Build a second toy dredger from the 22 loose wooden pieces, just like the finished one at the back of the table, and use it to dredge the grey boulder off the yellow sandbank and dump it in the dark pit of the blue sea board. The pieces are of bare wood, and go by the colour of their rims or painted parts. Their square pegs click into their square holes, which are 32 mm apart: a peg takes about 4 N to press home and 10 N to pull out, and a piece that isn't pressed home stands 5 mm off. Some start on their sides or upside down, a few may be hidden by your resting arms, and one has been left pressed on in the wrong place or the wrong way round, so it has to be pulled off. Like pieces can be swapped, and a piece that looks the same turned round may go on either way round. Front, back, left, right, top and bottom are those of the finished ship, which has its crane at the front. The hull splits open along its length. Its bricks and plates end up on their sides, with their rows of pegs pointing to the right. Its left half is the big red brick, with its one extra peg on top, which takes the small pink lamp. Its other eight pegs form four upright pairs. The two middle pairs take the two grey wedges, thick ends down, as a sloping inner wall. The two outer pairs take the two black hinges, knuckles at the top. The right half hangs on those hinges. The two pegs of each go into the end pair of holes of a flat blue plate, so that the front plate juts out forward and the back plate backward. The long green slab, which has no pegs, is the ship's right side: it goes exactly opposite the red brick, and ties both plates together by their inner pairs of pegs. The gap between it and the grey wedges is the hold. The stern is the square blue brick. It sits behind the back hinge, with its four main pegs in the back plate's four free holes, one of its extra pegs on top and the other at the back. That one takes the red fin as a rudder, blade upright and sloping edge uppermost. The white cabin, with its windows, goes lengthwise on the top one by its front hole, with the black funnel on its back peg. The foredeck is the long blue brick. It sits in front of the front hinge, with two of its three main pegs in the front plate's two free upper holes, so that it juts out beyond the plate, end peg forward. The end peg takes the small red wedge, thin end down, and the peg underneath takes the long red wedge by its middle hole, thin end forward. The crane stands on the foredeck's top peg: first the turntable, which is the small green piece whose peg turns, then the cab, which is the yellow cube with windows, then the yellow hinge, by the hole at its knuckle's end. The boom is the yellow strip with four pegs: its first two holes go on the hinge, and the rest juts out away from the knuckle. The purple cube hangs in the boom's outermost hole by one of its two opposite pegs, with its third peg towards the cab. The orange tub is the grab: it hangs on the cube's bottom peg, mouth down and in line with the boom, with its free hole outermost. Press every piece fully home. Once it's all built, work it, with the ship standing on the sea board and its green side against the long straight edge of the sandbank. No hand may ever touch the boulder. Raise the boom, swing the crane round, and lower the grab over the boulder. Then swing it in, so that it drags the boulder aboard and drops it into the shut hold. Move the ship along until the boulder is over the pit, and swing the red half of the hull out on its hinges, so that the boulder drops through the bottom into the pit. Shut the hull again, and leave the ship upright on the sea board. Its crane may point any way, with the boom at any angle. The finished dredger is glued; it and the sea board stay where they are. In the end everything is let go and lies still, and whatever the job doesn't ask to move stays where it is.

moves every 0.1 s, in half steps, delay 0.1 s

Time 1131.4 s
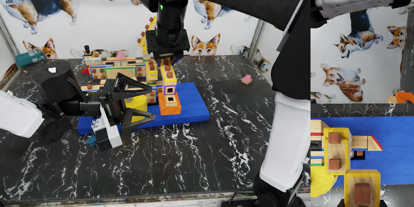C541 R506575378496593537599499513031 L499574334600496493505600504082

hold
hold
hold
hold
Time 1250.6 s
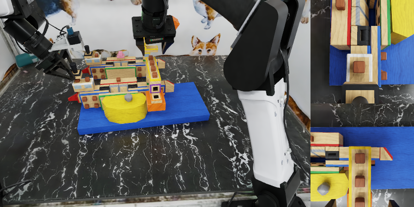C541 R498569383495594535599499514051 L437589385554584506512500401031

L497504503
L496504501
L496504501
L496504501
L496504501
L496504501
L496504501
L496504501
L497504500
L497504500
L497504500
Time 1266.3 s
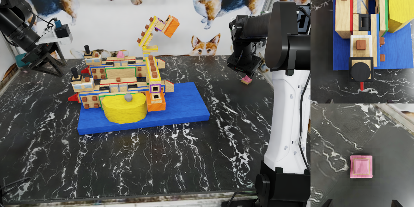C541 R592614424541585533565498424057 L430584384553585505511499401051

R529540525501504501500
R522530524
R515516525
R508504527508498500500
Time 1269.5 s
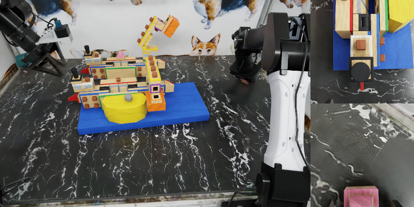C541 R598625430542585533564498423057 L430584384553585505511499401051

hold
R500500500500500500460
R500500500500500500460
R500500500500500500462
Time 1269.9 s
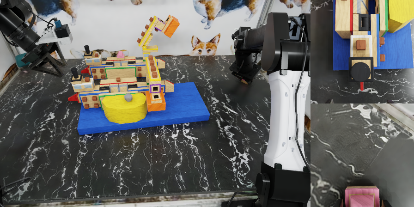C541 R598625430542585533564498423031 L430584384553585505511499401051

R500500500500500500469
R500500500500500500469
R500500500500500500469
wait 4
R500488500 L487484490496486504500
R500476500 L474470481490474510500
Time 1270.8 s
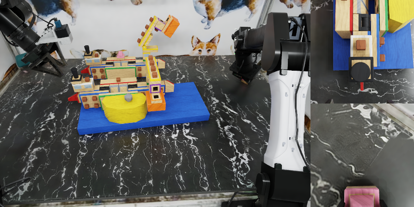C541 R598625430542585533564499423031 L429584384553585505513498401051

R501456499 L461464471488460513500
R500442494 L454462464485454516500
R494424497500500500490 L456470465486454517500
R487406502503498500490 L461484468485458516500
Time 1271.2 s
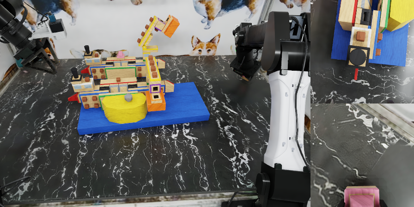C541 R598619432542584534564499423031 L425578380548587510532494405051

R483390506506496500490 L463494472485460516500
R483412500 L470500482489470514500
R474408498507496498490 L469496484492470514500
R466404498508494500490 L467494482492470514500
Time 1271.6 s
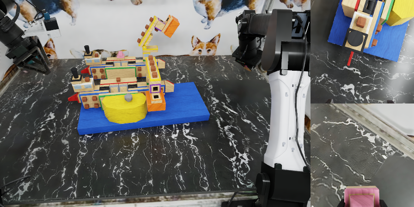C541 R598610434542584536564501423031 L422578376543590510545489411051

R456384505513492498490 L464492479493466516500
R462394505516492498490 L469492486496472513500
R456390502518492498490 L470494485496472513500
R455392498517492500490 L467496485497470514500
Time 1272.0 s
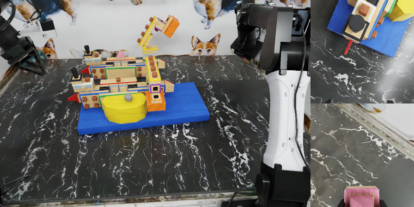C541 R594599436541581542567505426031 L420577373539591511556487418051

R449386501518490498490 L464498482496464516500
R458402501516492498490 L467496491499472516500
R453398497517492500490 L467494494500470514500
R450394494517490500490 L465498494500468514500
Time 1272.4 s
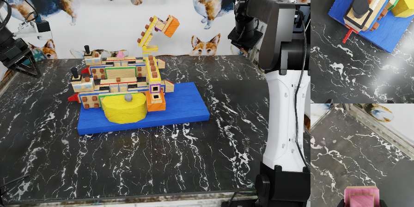C541 R589591438540578548569509428031 L418577370535593513565486425051

R445384494520490500490 L462500488499464516500
R452398492517492500490 L467496494502472516500
R448394491520490500490 L469496495503472514500
R446396487520490500490 L467502494503468514500
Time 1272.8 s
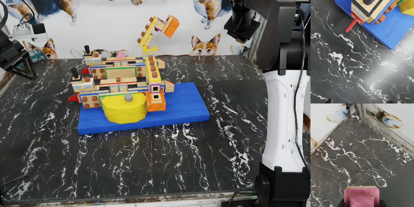C541 R583581440538575555572513432031 L415577367530594514574486434051

R439390486521488501490 L463504489500464514500
R450402485518490501490 L467500496503472514500
R446398484521490501490 L466504498503470514500
R443398481521488501490 L466514495503468514500
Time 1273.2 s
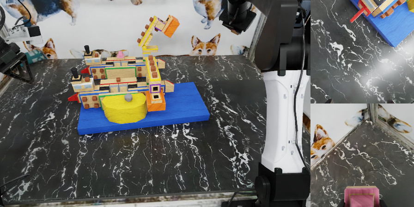C541 R576572440535571561575518437031 L413579364526595516582487445051

R433392480523486502490 L463520489502464516500
R445404483518490501490 L466510498506472514500
R443402478520488502490 L470500508507480513500
R440404473520488502490 L475496515509488511500
